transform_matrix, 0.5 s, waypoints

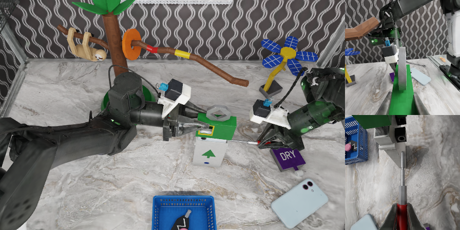R 329 -231 117, -7 62 -78, 98 -12 -18, 15. L 333 -72 215, -12 -99 -3, -99 12 -1, 27. Camera 0 4 714, 57 0 -82, 0 -100 1
right matrix: 0.207 0.976 -0.072 0.329 0.775 -0.118 0.621 -0.231 0.598 -0.184 -0.780 0.117; gripper: 0.015
left matrix: -0.017 -0.993 -0.115 0.333 -0.026 0.116 -0.993 -0.072 1.000 -0.014 -0.028 0.215; gripper: 0.027

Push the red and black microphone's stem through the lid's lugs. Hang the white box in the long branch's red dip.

right matrix: 0.200 0.978 -0.066 0.328 0.764 -0.114 0.635 -0.227 0.614 -0.177 -0.769 0.120; gripper: 0.000
left matrix: -0.016 -0.994 -0.111 0.329 -0.027 0.111 -0.993 -0.071 1.000 -0.013 -0.029 0.204; gripper: 0.000
